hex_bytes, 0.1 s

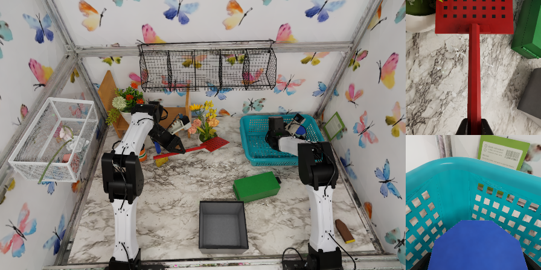R 445 823 709, 81 34 48, 52 -2 -86, 73. L -93 733 545, 63 78 -5, 50 -45 -74, 12. Camera 886, -1 76 65, 100 1 0

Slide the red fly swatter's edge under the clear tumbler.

80080080080080080029C800800800800800800FFF
